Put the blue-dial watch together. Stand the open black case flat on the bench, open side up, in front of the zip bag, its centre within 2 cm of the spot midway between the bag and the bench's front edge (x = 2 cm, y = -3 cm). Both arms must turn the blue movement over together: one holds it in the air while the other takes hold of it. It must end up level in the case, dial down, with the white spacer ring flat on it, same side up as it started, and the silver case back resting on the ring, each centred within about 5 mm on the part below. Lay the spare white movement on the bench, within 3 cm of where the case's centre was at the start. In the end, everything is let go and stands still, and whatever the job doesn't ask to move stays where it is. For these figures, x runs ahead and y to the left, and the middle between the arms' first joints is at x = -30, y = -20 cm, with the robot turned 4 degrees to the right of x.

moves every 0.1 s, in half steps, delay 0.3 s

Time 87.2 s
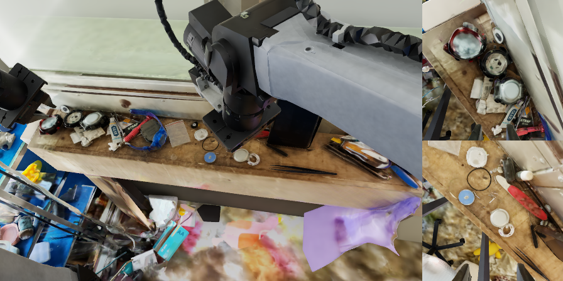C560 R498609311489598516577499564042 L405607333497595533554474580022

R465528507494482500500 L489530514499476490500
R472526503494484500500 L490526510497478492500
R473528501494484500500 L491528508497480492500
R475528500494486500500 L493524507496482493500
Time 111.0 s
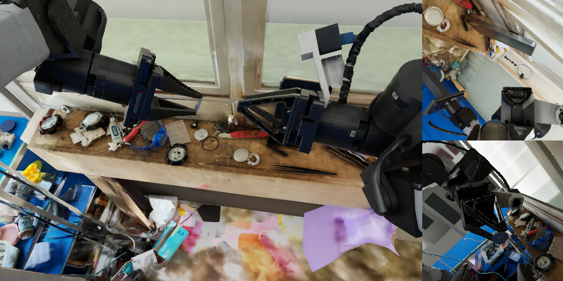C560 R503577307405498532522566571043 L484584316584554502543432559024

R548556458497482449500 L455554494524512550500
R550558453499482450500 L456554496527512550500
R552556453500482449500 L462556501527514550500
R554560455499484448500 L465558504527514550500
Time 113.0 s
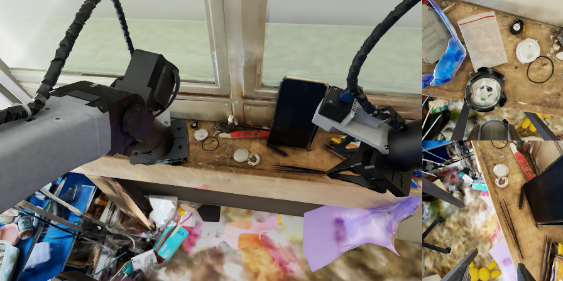C560 R537601294446582519543507590043 L471619314506595531599491509024

R514514472492498489500 L487508516511500514500
R510510473492498494500 L489504514508498511500
R504508473492498497500 L490502510507498507500
R503506475490498499500 L491504508504496507500
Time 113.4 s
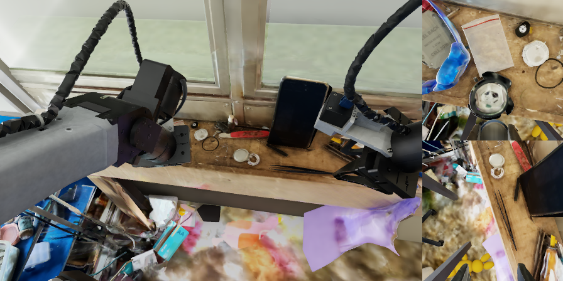C560 R540602294452585520542502591043 L470621314501593536600497507024

R503504475490500499500 L492504506503496506500
R501504476490500499500 L492504506503496506500
R501502479492500500500 L493504504
R501502484 L496506501
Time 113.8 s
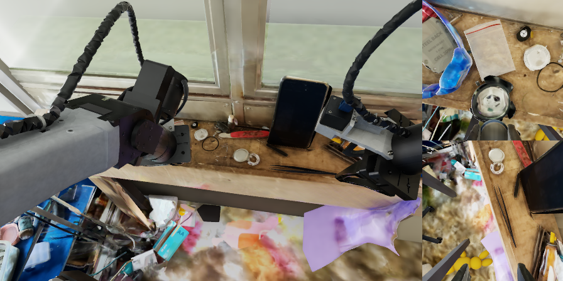C560 R540602294453586520541501591043 L470621315499593538600498507024

R500502492 L497506500
R500502497 L499506499
hold
hold
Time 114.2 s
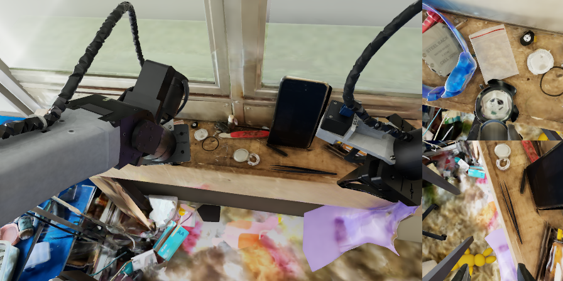C560 R540602291454587517541504591043 L469621316497592539600500507024

hold
hold
L501502507
L503506514
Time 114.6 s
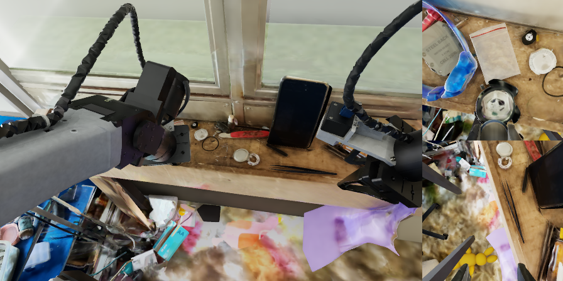C560 R540603291454587516541505591043 L469622316496592539600501508024

L506506520
L507502527
L508500528
L508498525507502496500
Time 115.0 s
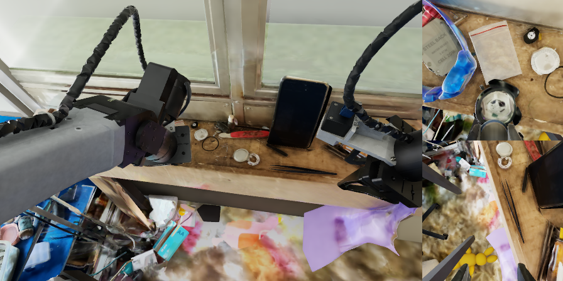C560 R541603291454587516541505591043 L469623316496593537600502508024

L507500521506502497500
L506502517506502497500
L503510511
L501508507
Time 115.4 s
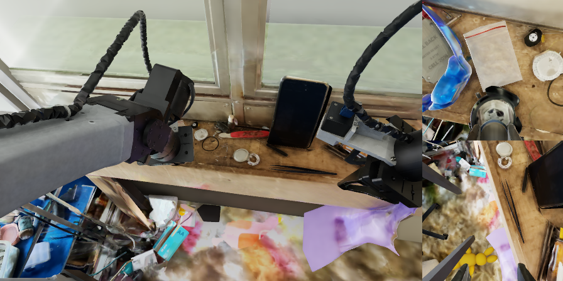C560 R541603291454587516541505591043 L470626318495593537600502508024

L500510503
L500508503
L500506503
L500502503
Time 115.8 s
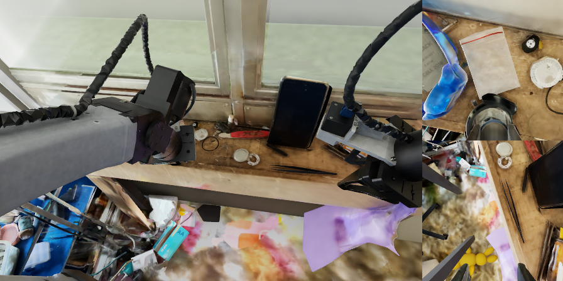C560 R541603291454587516541505591043 L470627319496592538600501508024

hold
hold
hold
hold
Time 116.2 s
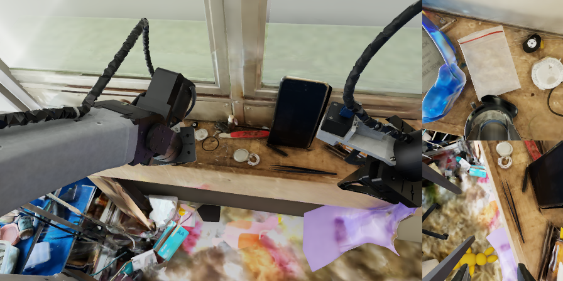C560 R541603291454587516541505591043 L470628319496592539600501508024

L499500501500502500514
L499500501500502500508
hold
hold
hold
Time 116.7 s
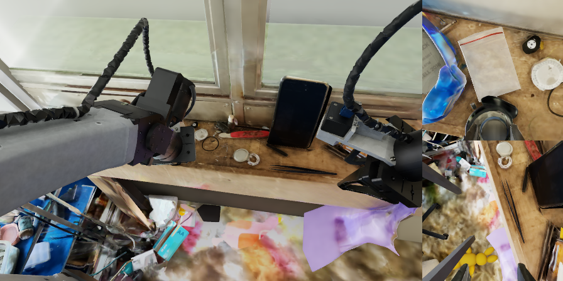C560 R541603291454587516541505591043 L470628319496592539600501508032

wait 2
L507472513507498496500
L511444525513498493500
L513428524516498493500
L514416523517496494500
L521430518523488500510
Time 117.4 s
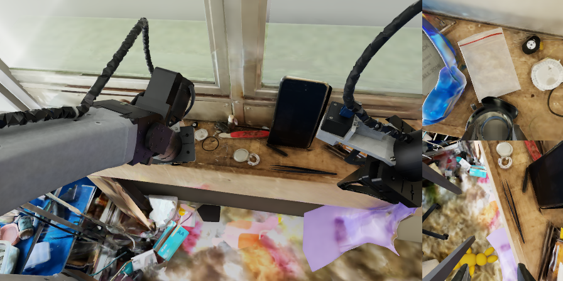C560 R540603291454587516541505591043 L470628319497592539600501507032

L528448517527480501510
L532474518534472506505
L530486530541464507500
L523504537545458509500
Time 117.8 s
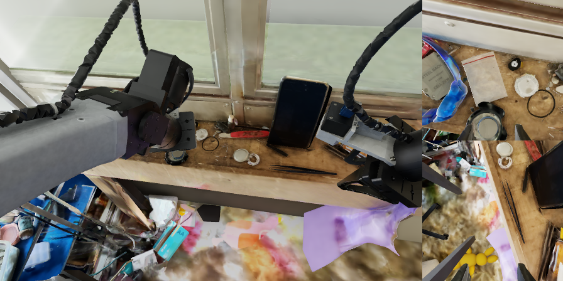C560 R540603291454587516541505591043 L473619322498589546600498508039

L513518538544456510500
L503510534538464507500
L501500533538468504500
L501492530537472503500
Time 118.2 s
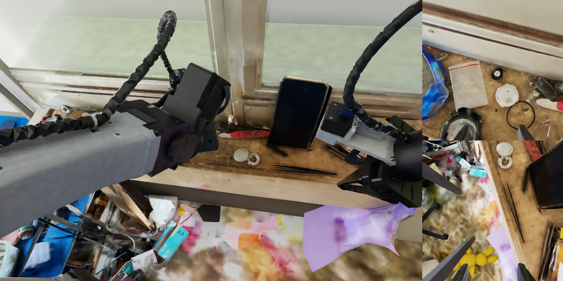C560 R540603291454587516541505591043 L479620324489581558598501518042

L503498525531474503500
L501502518527478504500
L499496516523482503500
L499496513518484504500
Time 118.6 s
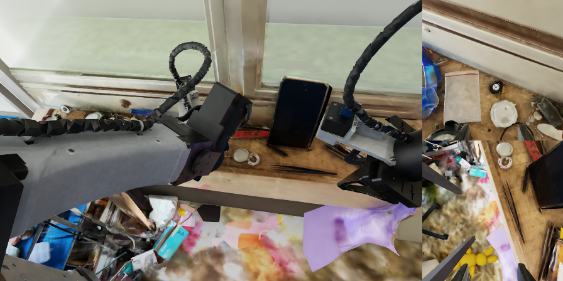C560 R540603291454587516541505591043 L481623328478572566595501530042

L497500508516486504500
L496506504514486506500
L499500504514488506500
L499494504513490504500
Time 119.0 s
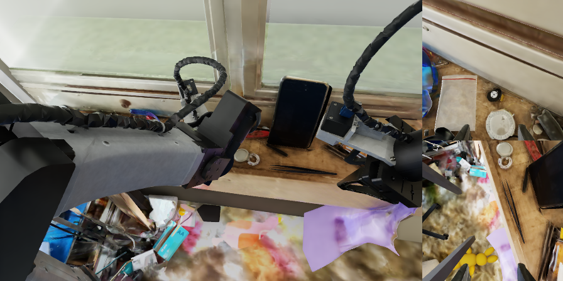C560 R540603291454587516541505591043 L481625329473566570593501536042

L499490504511492503500
L500488503508494503500
L500490503507496501500
L499492501507496501500
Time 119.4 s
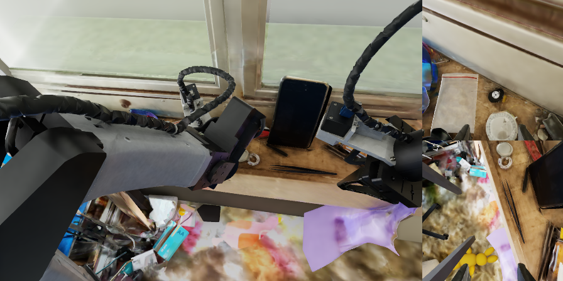C560 R540603291454587516541505591043 L481627330469564570592501539042

L500492500506496503500
L500494500
hold
hold
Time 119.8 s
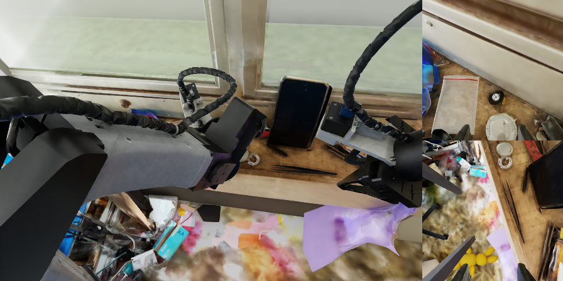C560 R540603291454587516541505591043 L481626330468562572592501540042

hold
hold
hold
L504504504
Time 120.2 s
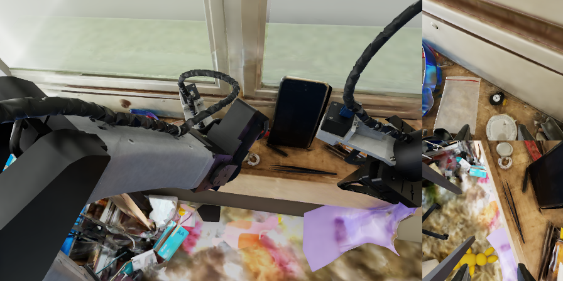C560 R540603291454587516541505591043 L480626330467561572591501541042

L507508507
L506516506
L504520504
L504514501
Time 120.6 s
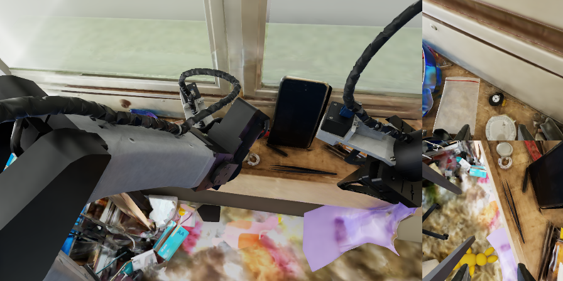C560 R540603291454587516541505591043 L481626330467561572591501541042

L504514501
L503514503
L501514501
L501516499
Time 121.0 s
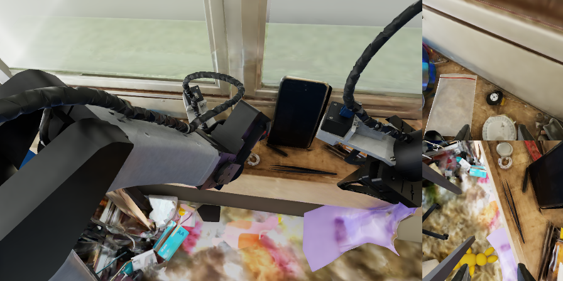C560 R540603291454587516541505591043 L481629331466561571591503541042

L500516497
L499516499
L497516497
L497512497
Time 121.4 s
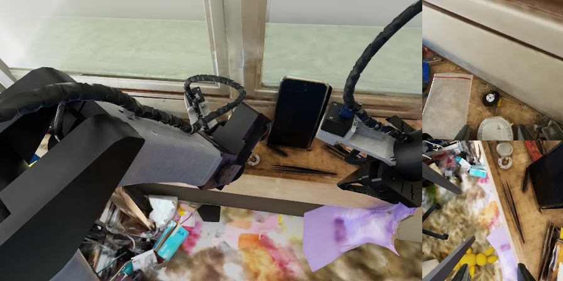C560 R540603291454587516541505591043 L482630331466561572591502541042

L497510494
L496510493499502499495
L496510493497502500495
L496510493497502500491
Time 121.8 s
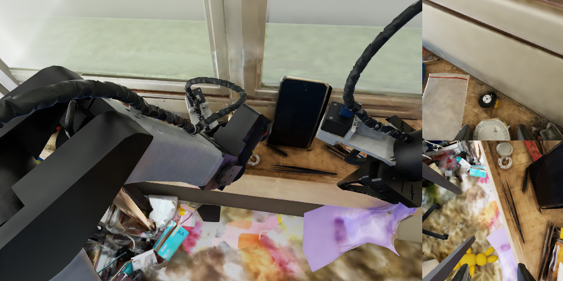C560 R540603291454587516541505591043 L482631332467560572591501542042

L496510493497502500491
L499510493496502499491
L500510494496502499491
L501510493494504500495
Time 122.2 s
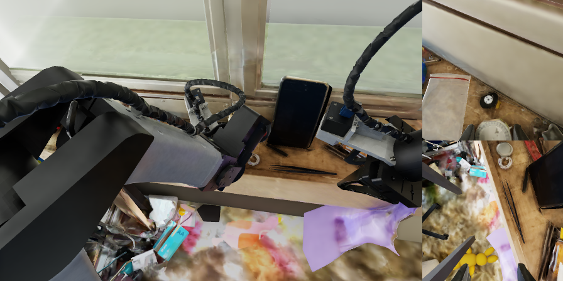C560 R540603291454587516541505591043 L482631332466559573591500542033

L501510493494504500495
L501510493494502500495
L499508493494502500506
L500508494494502500500
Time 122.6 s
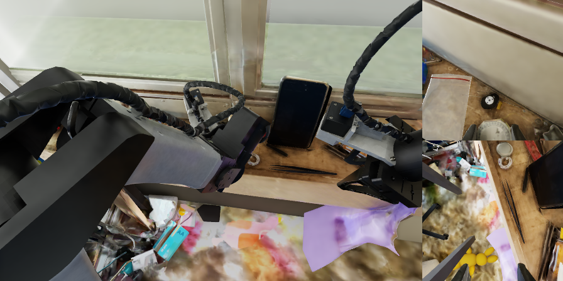C560 R540603291454587516541505591043 L482631332466559574591500542031

L500508494
L501508496
L501506496
L501506496
L503506494
L501506496
L501506496
L501506496
L503506494
L501506496
L508480506501500493500
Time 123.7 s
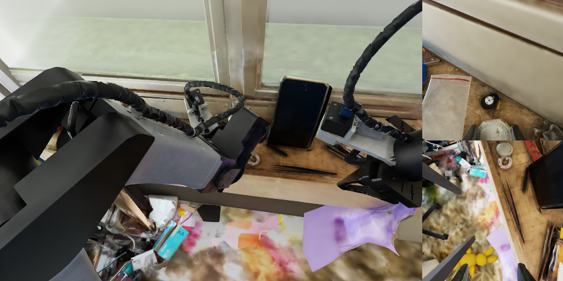C560 R540603291454587516541505591043 L482631332466559574591500542031

L518452516507500490500
L520452517509500489500
L513432521513498493500
L504412521517496494500
L490386521520496497500
L479362527525496497500
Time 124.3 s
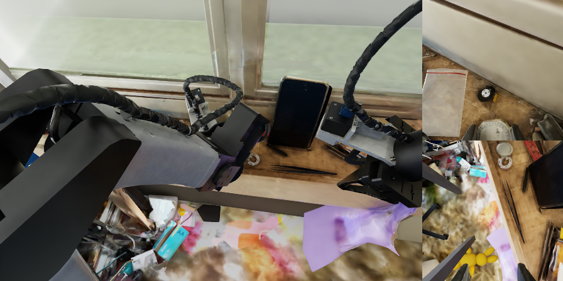C560 R540603291454587516541505591043 L483631330470564571592500539031

L479368530527496499500
L452384531525498503500
L433402530521502507500
L426412528521502507500
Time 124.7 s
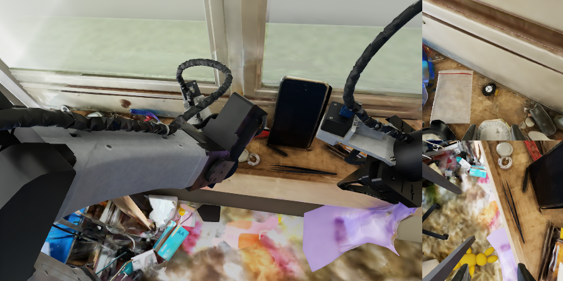C560 R540603291454587516541505591043 L482623328475567570593497536031

R496502501 L421428531521504507500
R492506506 L421440537523506509500
R487508507 L412450542523506509500
R489508508 L438444545527504507500
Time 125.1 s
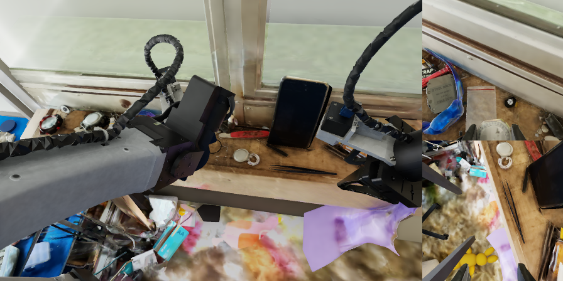C560 R540603291454587516541505591043 L473615328477567571594497533031

R477514514 L442436552528506506500
R467520521 L435436556531506506500
R459526527 L415438556531506506500
R470524524 L429438551530504507500
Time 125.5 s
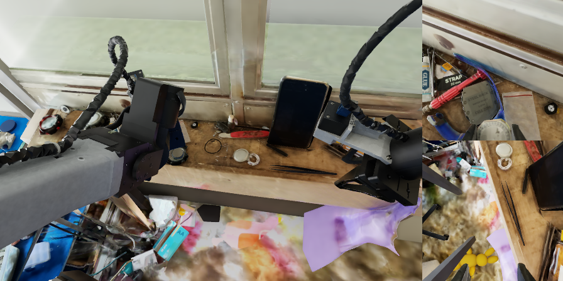C560 R539603292453587516542506591043 L460617328479570568596500529031

R467526530 L433434552531506509500
R462532535504504496500 L428434555531508509500
R452538539503504494500 L409438556530506510500
R465530532504504496500 L425436552530504513500
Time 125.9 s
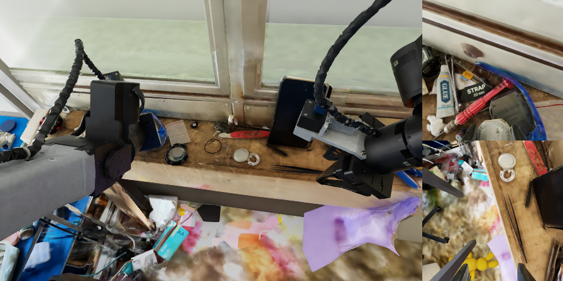C560 R534606295452586514540507591043 L449619329483571568597498526031

R466528537504506496500 L429440554528508514500
R462526544506506497500 L421446554525508514500
R449534548504504496500 L397452555525506514500
R462522544507504496500 L415444556527504516500
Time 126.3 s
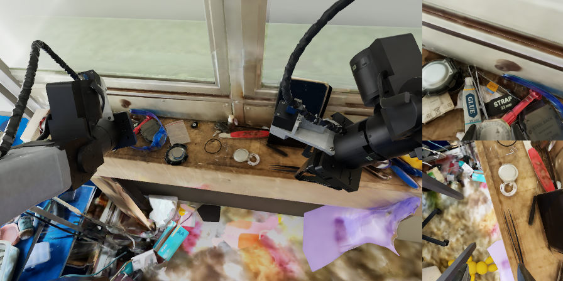C560 R527611298452587513539508592043 L439619331487571570597496522031

R462516549510506496500 L418434565530508518500
R459518552511506497500 L411430569531510520500
R450524555510504499500 L395434570531508520500
R462520544508504497500 L411436561528504523500
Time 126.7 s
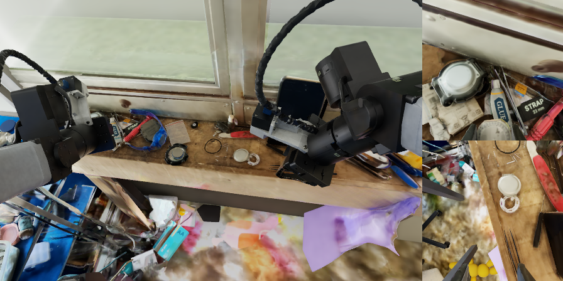C560 R520617302453588511540509591043 L429622331493573568598493518031

R472516540508504497500 L425444558525506523500
R477512540510504499500 L429448556525504523500
R477514537510504499500 L423452556525502523500
R479516532508504497500 L421454551524500524500
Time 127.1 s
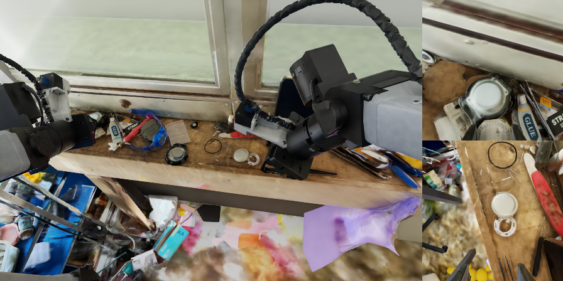C560 R514622306453588512540509591043 L420622334498571571599490513031

R480512528508502497500 L429450551524500524500
R482508527508502497500 L432446551523498526500
R486506525508502497500 L436448549523498526500
R489506523508502497500 L436450547523496526500
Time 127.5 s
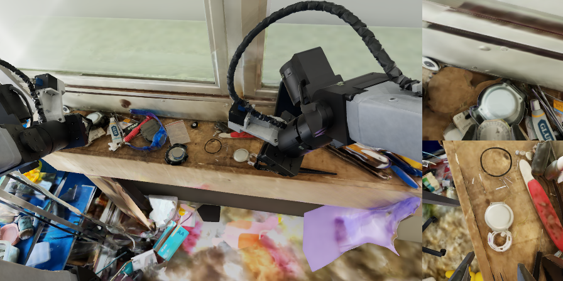C560 R511625309453588513541509591043 L415624335502570571599488509031

R489506523507502499500 L435454545521496524500
R489508523507502499500 L435454545520494526500
R489506520507502499500 L438450545521494527500
R491502517507502499500 L442448544521492527500
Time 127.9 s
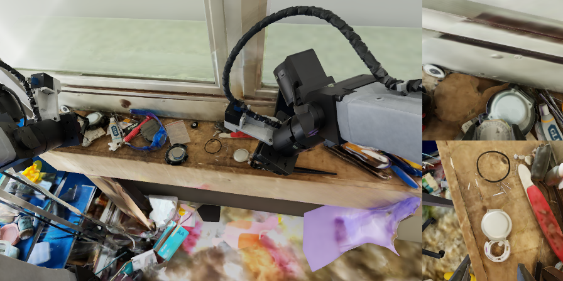C560 R510627311454588513541508591043 L413624337505569572599488506031

R493496516508500497500 L445448541520492526500
R493496513507500499500 L446450539520492526500
R493498513506500497500 L446450539520490526500
R493498513506500497500 L446450539520490526500
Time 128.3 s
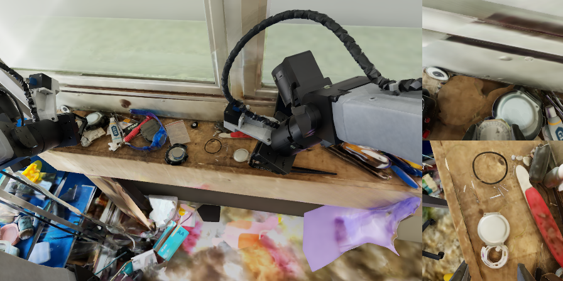C560 R509628312453587514541508591043 L412625337505568573599488504031

R494498511506500497500 L449454534517490523500
R497500508 L459466524513492518500
R500500506 L473480513507494513500
L486492506504496507500
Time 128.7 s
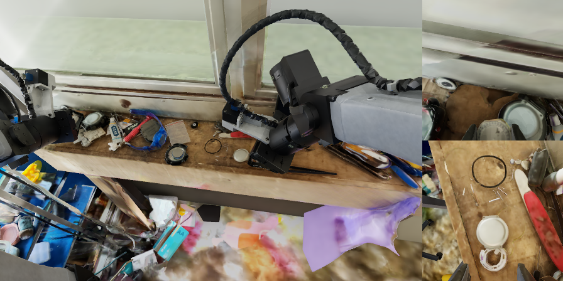C560 R509628312454587515541507591043 L409622340502565576600491504031

L494496503
hold
hold
L504502499
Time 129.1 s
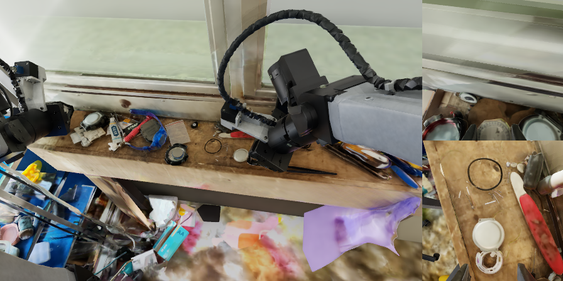C560 R508628313455588516541505591043 L405619342496562578600498507031

L504502499
L504502499
L504502499
L504502499
L504502499
L504502499
R497504494 L503514500
R493506490 L501526501
R494512492 L501538504
R497520492 L501546504
R503522492 L501534501
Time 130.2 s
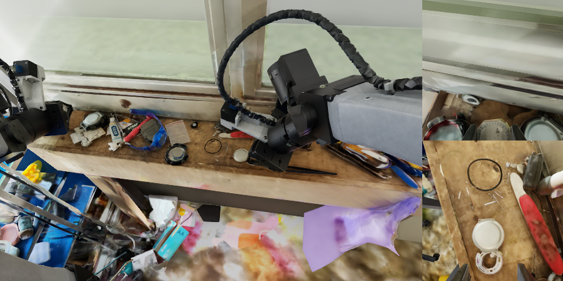C560 R508628313454588516541505591043 L404619343495561579600499508031

R506526489 L500526503
R507526487 L500520503
R507526487 L501522504
R507524487 L501524501
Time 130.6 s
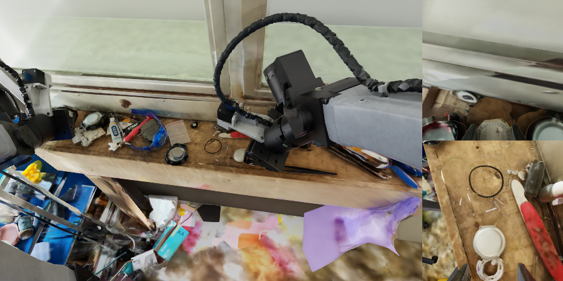C560 R507629314454587517541504591043 L404625343495563578600498508031

R507524487 L503524500
R507522487 L503520500
R506522489 L503520500
R506522489 L503520500
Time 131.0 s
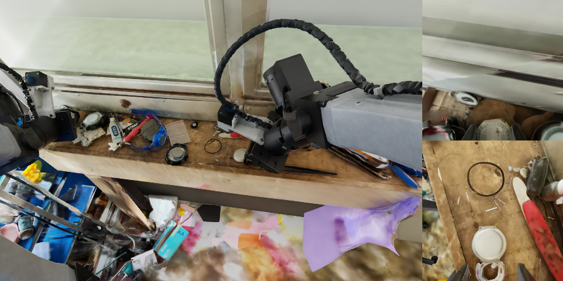C560 R507630314454587517541504591043 L404627344495562578600498508031

R506520489 L504516499
R506518489 L506512497
R507516487 L504508496
R507514487 L504508496
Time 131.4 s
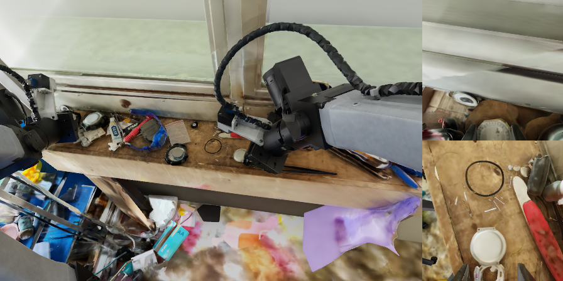C560 R507631314454587517541504591043 L403629344495562579600499508031

R507514487497502497495 L504510496499500499514
R507514487497502497495 L507510496499500499507
R506512489497500497491 L504510496
R504506493499500499491 L503508497
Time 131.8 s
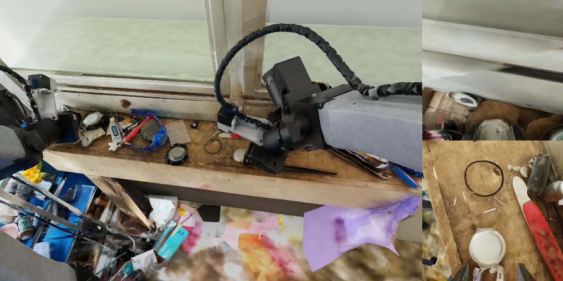C560 R507632314454587517541504591043 L403629344495561579600499508033

R503502497500500500491
R503502497500500500491
R503502497499500499491
R503502497499500499491
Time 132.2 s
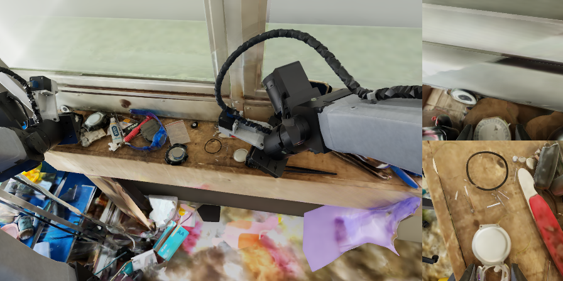C560 R507633313454587517542505591031 L404630344495561579600499508038

R503502497499500499495
R503502497499500499495
R503502497499500499495
R503502497499500499506
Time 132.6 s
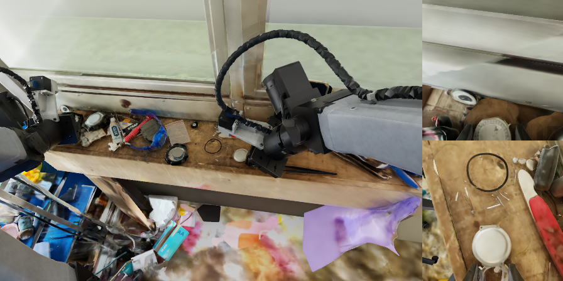C560 R507633313454587517541504591028 L403630344495561579600499508038

R503502497
R503502497
R503502497
R503502497
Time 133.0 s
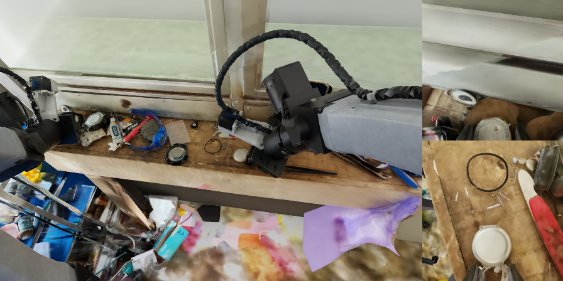C560 R507633313454587517541504591028 L403630344495561579600499508038

R503502497
R503502497
R503502497
hold
R504500499 L494474508503500503500
R506498497 L489446517510500507500
R506498497 L486438520511500509500
R504466507507500501500 L489422517511500509500
R501432516514500506500 L487406516513500510500
R491416514514500506500 L492402503511500509500
R479404518514500509500 L497408489508500506500
R449412523513504510500 L504422473504502504500
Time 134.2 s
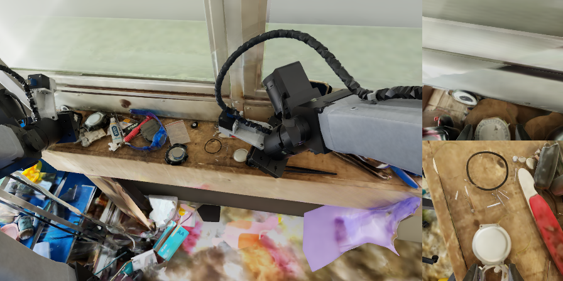C560 R508633312455588516542505591028 L403628344495562578600498508038

R422422527510506510500 L507434462501502501500
R409432522510508510500 L509446458
R404450522507510510500 L511464463500504500500
R407472522503514508500 L513474470
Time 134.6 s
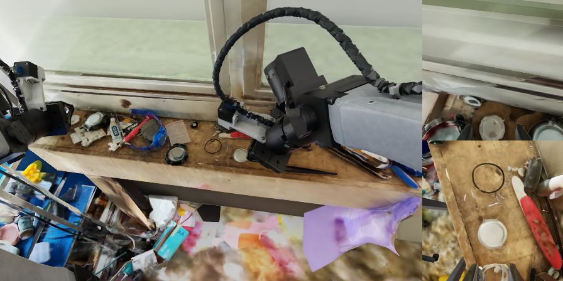C560 R506625312456588518543503590028 L404618342494561579600499508038

R404488522500516506500 L511478477501506501500
R428488521500514506500 L507476484503504503500
R432486522501514507500 L503470494506504506500
R439484524503512508500 L500468500508504509500
